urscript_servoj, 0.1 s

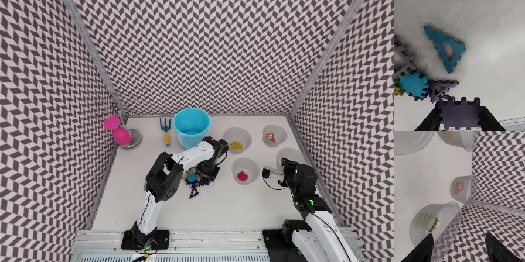R joints -2 37 22 -13 3 -89, 276 -319 157, 87 -8 -48, 48 -3 87, 64. L joints -45 121 98 -75 2 -19, 253 37 64, -16 8 -98, -44 -90 0, 48. Camera -103 74 892, 63 1 -78, 0 -100 -1
servoj([-0.0267, 0.6502, 0.3756, -0.2208, 0.0569, -1.5502]) # right
rq_move(81) # right
servoj([-0.7872, 2.1152, 1.7040, -1.3156, 0.0428, -0.3342]) # left
rq_move(124) # left

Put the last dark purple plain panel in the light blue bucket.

servoj([-0.0310, 0.6386, 0.3723, -0.2172, 0.0574, -1.5500]) # right
rq_move(80) # right
servoj([-0.7831, 2.1097, 1.7000, -1.3147, 0.0352, -0.3301]) # left
rq_move(168) # left
